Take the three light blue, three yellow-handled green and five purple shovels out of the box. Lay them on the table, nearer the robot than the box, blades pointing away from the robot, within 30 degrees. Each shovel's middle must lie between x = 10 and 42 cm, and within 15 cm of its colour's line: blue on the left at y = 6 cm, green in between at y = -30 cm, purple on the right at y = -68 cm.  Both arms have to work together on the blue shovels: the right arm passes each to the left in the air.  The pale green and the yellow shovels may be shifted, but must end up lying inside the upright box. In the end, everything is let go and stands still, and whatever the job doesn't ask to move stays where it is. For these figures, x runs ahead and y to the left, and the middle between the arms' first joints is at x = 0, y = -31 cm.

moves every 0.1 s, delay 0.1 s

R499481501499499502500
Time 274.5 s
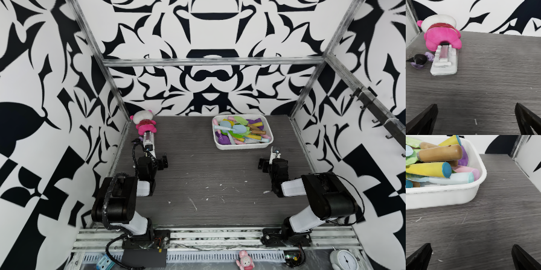C552 R593711373517546587599491486095 L436706375497538592600495505096

R498462502498499504500
R498444500494499505500
R499438497490500506500
R488459499476497506495
R476481501464494505495
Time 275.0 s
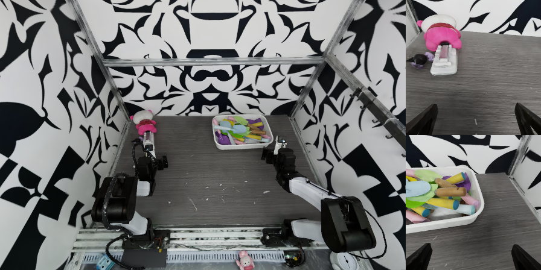C552 R592688377513543589599496487095 L436706375497538592600495505096

R464497513460491505488
R455504518461490504490
R453508521464491504486
R453505524467492503490
R458501523471494503487
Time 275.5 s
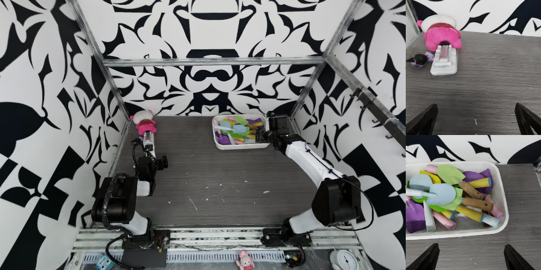C552 R578677390502569572600498499078 L436706375497538592600495505096

R461498520473495502492
R468501512476497502491
R473503506478498501495
R490508494483500499500
R503509488487502496500
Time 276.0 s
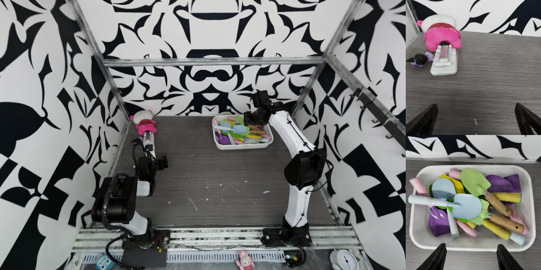C552 R561672407494585553600503507061 L436706375497538592600495505096

R509510483490502496500
R507505489494502497500
R505503495497502498500
R504502496498502498500
R504502497498502498500
